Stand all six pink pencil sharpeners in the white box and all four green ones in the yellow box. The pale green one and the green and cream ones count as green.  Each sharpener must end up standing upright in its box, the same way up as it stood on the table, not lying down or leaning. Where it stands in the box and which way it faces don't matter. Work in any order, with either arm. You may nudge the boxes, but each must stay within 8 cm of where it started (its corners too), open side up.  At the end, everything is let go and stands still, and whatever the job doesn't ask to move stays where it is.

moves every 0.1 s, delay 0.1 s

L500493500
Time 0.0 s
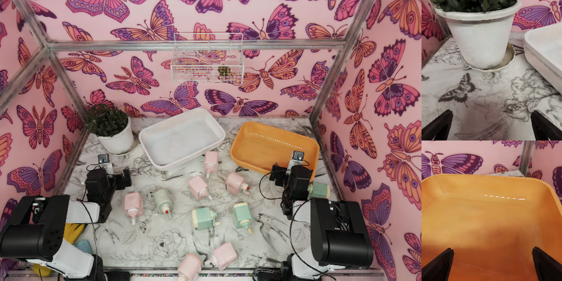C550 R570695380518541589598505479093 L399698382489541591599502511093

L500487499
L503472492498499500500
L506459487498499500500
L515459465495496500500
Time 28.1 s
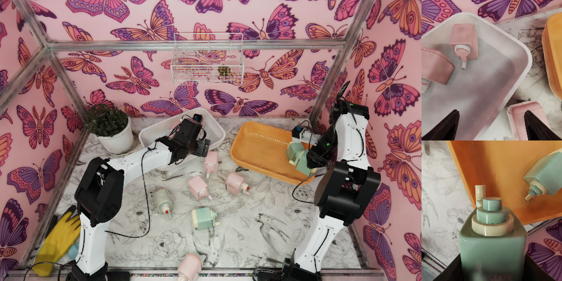C550 R584675373491599504570503572056 L484686403521567571595503469078

R469502545505541499490 L520503467507479497500
R478500531505527499490 L509506480504486498500
R490494519505515499490 L495509494501490501500
R497489515506509499490 L485510503500491503500
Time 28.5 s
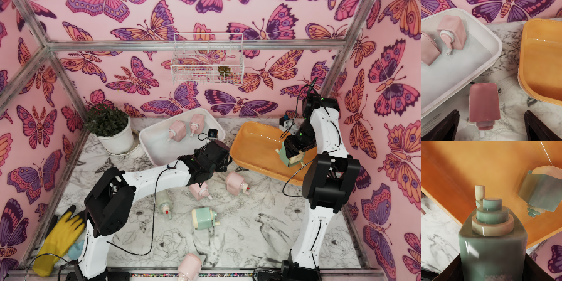C550 R573680383494600504591504541056 L497685389515561578598499482078

R500487513507505499490 L486511504500494504500
R499488511506502499490 L487510503499495504500
R498489510506501499490 L488510503499496504500
R498489510506500499490 L488510503499496504500
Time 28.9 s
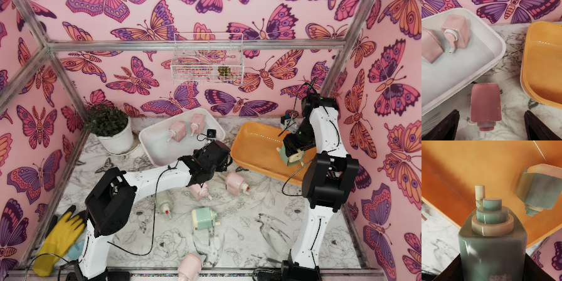C550 R573679384495600505593503537056 L497686390513560579599498485078

R498491508506500500490 L489509502499497504500
R498493507505499500490 L492507501499498504500
R498494505504499500490 L495504500
R498494503 L498503499
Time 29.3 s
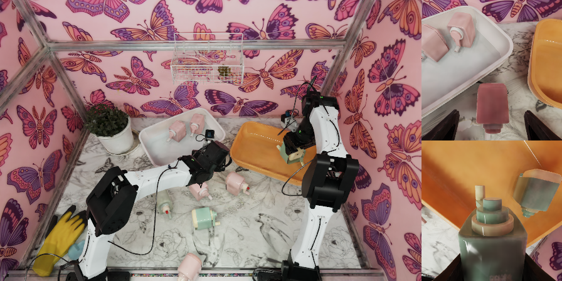C550 R573678385496600507593501537056 L494687390509561579599501488078

R498494501
R499495500
R500495500
R500495499
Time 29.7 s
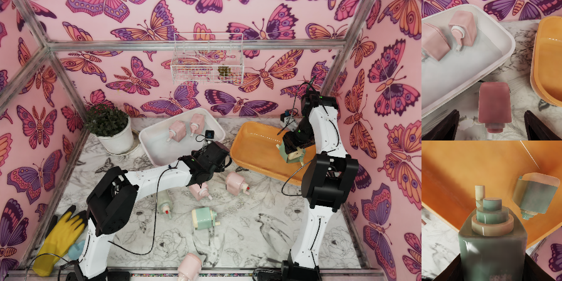C550 R573678386496600509593501537056 L494688390508562578599502488078

R500495499
R499496499
R499498499
hold
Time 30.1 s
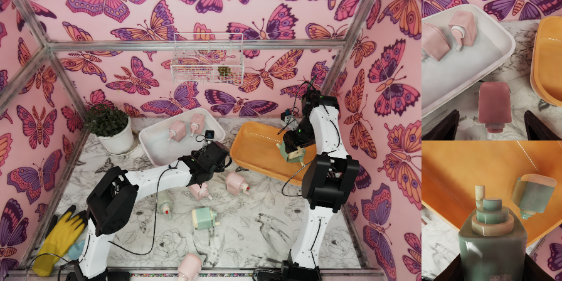C550 R573677386496599510593500537056 L494688390508562578599502488078

hold
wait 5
R500510500 L501499499500500499492
R499518501 L502499499500499500492
R499535502500500500490 L503499498500499500495
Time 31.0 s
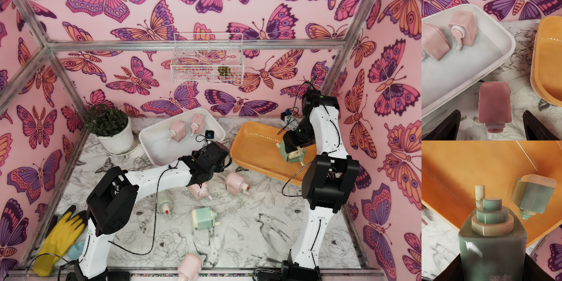C550 R573678386495599510593501537056 L493688390508562578599502488071

R498546504502500500490 L503499499
R499550506503500499490 L503505504
R500547509505501499490 L504510509
R501537511505501499490 L506520516502499498500
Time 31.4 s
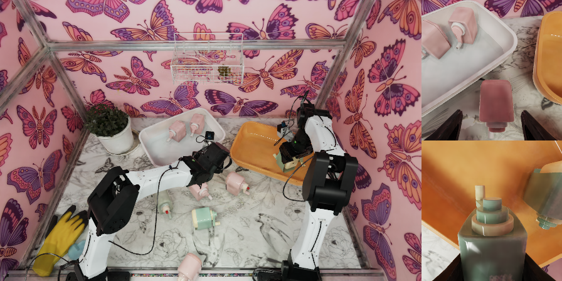C550 R572694384495600506593503537056 L493691390506563577599504488070

R501530509504501499490 L507526522503499496500
R501519508503500499490 L508524523503499496500
R500515504 L506519523503500496500
R500512502 L507508517503501495500
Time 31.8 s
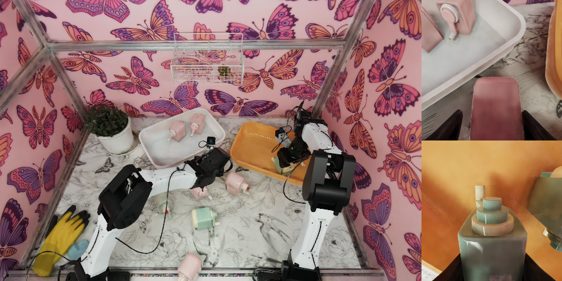C550 R572700386495599510593501537056 L493704394504564577599506490070

R500511499 L509498514504501495500
R499509498 L509491510504501495500
R499509498 L509490508503501496500
R499509497 L508491507503501496500
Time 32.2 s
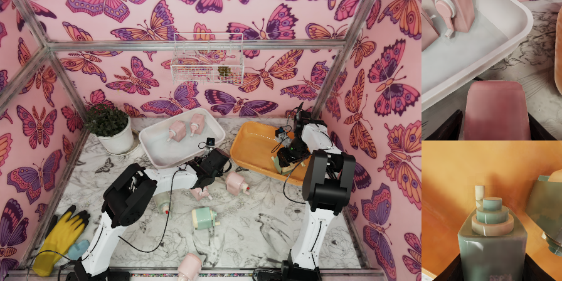C550 R572700386496599511593500537056 L493705396505563577599505490070

R499509497 L507492507502501496500
R499508497 L507492507502501497500
R500506498 L507492506502501497500
R500504500 L506493506502501497500
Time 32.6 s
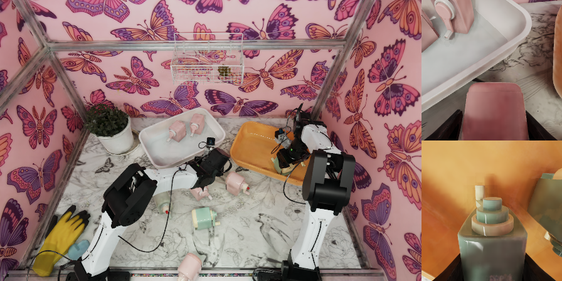C550 R572701386495599510593500537056 L494704396506562578599504490070

R500504500 L504494504
R500504499 L502497502
R501504499 L501498501
R501504499
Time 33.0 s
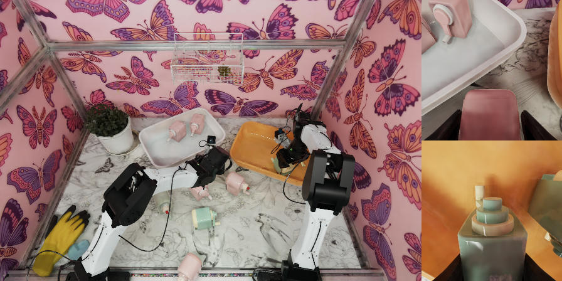C550 R572701386495599511593500538056 L495703397507561579599502489070

R501504499
R501503499
hold
hold
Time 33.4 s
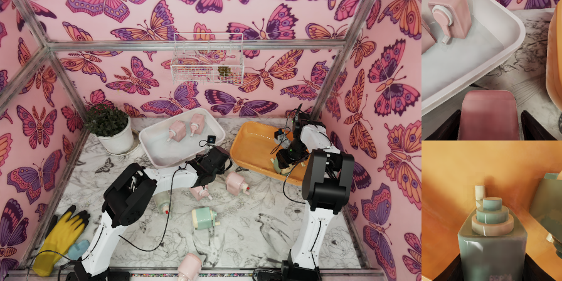C550 R572702385495599510593501538056 L495703397508561579599502489070

hold
hold
R500500500500501500523 L500500500500500500460
R500500500500501500523 L500500500500500500460
R500500500500500500521 L500500500500500500460
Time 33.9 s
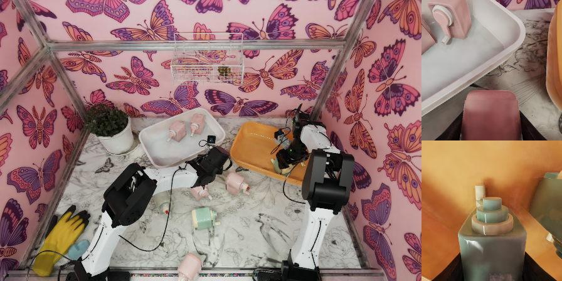C550 R572702386496599510593500537077 L495703397508561579599502489056

L500500500500500500460
L500500500500500500460
hold
R500491499 L500491499
R500483498 L499482499
R500467498499500500500 L499462499499500501490
